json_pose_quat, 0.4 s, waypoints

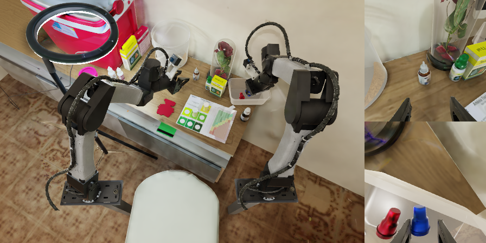R 406 -311 31, 25 12 -96, 39 -92 -1, 33. L 448 -21 85, 56 -74 -38, -79 -62 2, 48. Camera -147 -20 827, 46 1 -89, -1 -100 -1
{"right": {"position": [0.406, -0.311, 0.031], "rotation": [0.033, -0.971, -0.195, -0.137], "gripper": 0.033}, "left": {"position": [0.448, -0.021, 0.085], "rotation": [0.253, 0.748, -0.358, 0.498], "gripper": 0.048}}

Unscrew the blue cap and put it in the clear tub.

{"right": {"position": [0.394, -0.312, 0.096], "rotation": [0.021, -0.964, -0.196, -0.177], "gripper": 0.034}, "left": {"position": [0.447, -0.021, 0.092], "rotation": [0.254, 0.742, -0.362, 0.503]}}
